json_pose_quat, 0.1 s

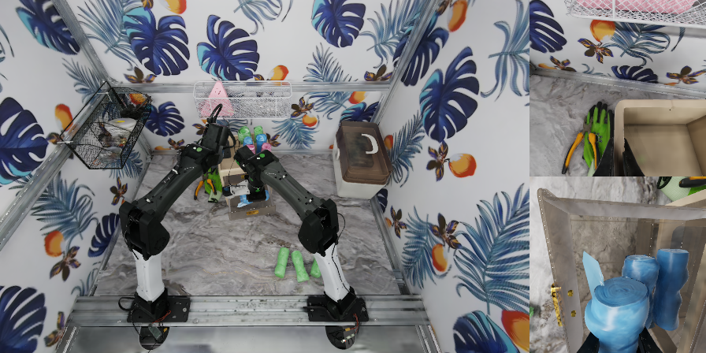R 357 -11 166, 15 16 -98, 97 18 17, 27. L 521 129 274, 81 15 -57, 18 -98 -1, 8. Camera -116 -58 886, 62 0 -78, 0 -100 0
{"right": {"position": [0.357, -0.011, 0.166], "rotation": [0.006, 0.632, 0.768, 0.108], "gripper": 0.027}, "left": {"position": [0.521, 0.129, 0.274], "rotation": [0.045, -0.883, -0.079, -0.461], "gripper": 0.008}}

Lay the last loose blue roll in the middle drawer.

{"right": {"position": [0.359, -0.016, 0.137], "rotation": [-0.008, 0.636, 0.766, 0.090], "gripper": 0.000}, "left": {"gripper": 0.000}}
